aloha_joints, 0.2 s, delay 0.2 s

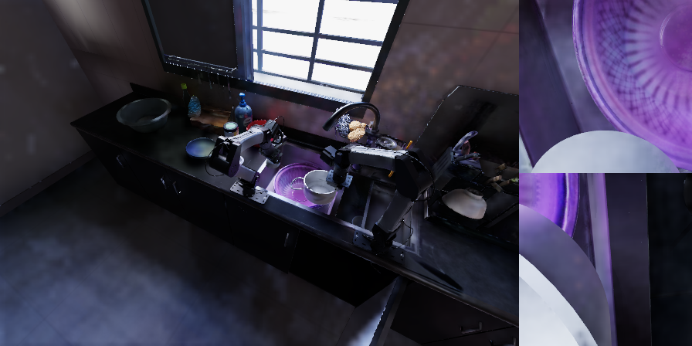R joints 60 94 66 -61 11 64, 169 -79 276, 17 -10 -98, -7 -99 9, 7. L joints -5 52 36 -50 7 14, 204 272 292, 39 -15 -91, -35 -94 0, 66. Camera -573 -56 1068, 61 33 -73, 47 -88 -1
[-0.083, 0.913, 0.622, -0.868, 0.117, 0.246, 0.72, 1.053, 1.647, 1.146, -1.069, 0.197, 1.112, 0.08]

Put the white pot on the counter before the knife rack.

[-0.083, 0.913, 0.622, -0.868, 0.117, 0.246, 0.65, 0.923, 1.329, 1.005, -1.121, 0.159, 0.886, 0.00]
